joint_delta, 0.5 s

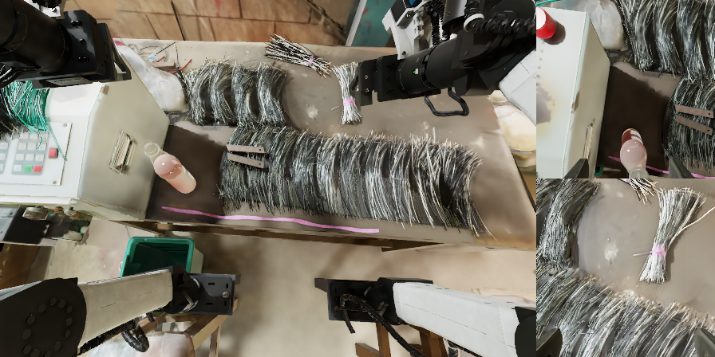R joints 1 87 82 -49 -11 -9, 395 -173 222, 57 19 -80, 25 -97 -5, 94. L joints 14 87 108 -83 4 5, 320 279 313, 48 5 -88, 13 -99 1, 56. Camera 60 16 552, 37 4 -93, 4 -100 -3

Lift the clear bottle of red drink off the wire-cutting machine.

R631604353940405531500 L519615640474449417499
